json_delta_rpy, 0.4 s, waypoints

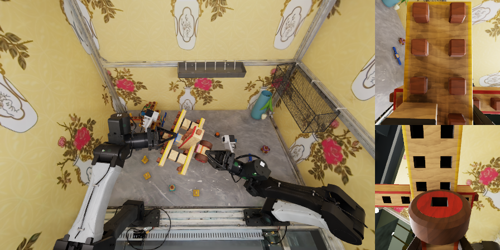R 166 -10 345, 25 89 38, 38 27 -88, 31. L 201 125 406, 23 -96 -18, -37 -26 89, 63. Camera -141 58 882, 65 1 -76, 0 -100 -2

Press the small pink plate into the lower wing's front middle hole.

{"right": {"position": {"x": 1.2, "y": 3.0, "z": -5.8}, "rotation": {"roll": -1.3, "pitch": 1.0, "yaw": 0.5}, "grip": 0.00}, "left": {"rotation": {"roll": -0.1, "pitch": 0.0, "yaw": -0.1}, "grip": 0.25}}
